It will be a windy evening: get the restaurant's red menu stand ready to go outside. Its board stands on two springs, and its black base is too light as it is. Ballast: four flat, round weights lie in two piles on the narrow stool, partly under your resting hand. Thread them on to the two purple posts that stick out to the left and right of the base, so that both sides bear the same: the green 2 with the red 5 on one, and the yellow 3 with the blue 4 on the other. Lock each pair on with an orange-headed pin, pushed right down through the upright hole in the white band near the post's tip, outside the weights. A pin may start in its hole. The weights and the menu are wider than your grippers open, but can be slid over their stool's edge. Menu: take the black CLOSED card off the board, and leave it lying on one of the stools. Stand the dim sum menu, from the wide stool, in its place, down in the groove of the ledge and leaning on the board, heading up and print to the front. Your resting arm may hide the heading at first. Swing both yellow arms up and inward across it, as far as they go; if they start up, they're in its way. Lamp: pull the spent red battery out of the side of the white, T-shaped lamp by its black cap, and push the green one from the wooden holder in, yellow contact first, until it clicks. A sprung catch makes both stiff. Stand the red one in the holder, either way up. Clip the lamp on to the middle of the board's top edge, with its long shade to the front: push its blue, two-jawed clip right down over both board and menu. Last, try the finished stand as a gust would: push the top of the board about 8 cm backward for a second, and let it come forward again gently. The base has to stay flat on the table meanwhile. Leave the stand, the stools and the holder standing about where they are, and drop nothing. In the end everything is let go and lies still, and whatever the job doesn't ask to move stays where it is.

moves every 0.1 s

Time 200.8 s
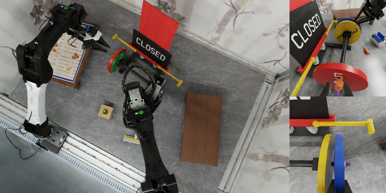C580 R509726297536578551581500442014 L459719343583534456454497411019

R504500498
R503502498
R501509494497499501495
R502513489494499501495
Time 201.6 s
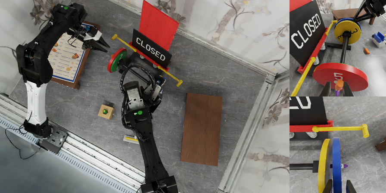C580 R509723296540576552580499440020 L459719343583534456454497411019

R483479475497497502500
R485485486499496504500
R488495493498494504500
R495508495499490507500
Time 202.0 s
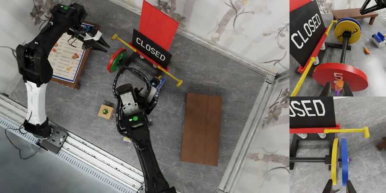C580 R504714295537573557582504442020 L459719343583534456454497411019

R497513496501486510500
R505518489503481513511
R514520485505479514511
R520525486505481513513
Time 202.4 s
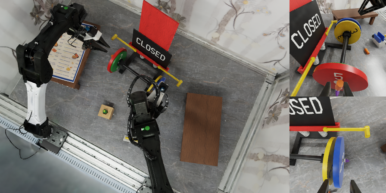C580 R511718291525573564586515450032 L459719343583534456454497411019

R519527491506483511507
R509524496504485509500
R504531503501487506500
R501535509498489505500
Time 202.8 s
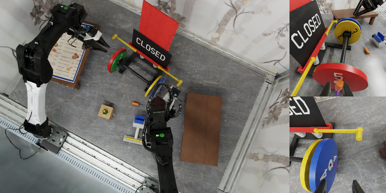C580 R518722290518570569587522456037 L459719343583534456454497411019

R500537509497490504500
R503548506493492503500
R503547503493493503500
R501541501493493503500
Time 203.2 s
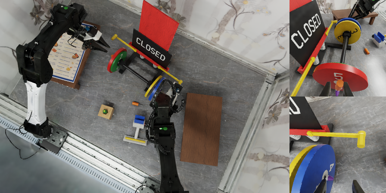C580 R522730296516570569587522457037 L459719343583534456454497411019

R498532496494494503500
R495524493495494503500
R489520494495493504500
R485521495494493504500
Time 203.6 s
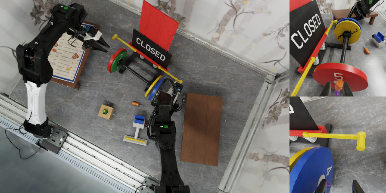C580 R523732297516570569587522457037 L459719343583534456454497411019

R482522497494493503500
R481521499494494503500
R481518500495494504500
R484517499495495503500
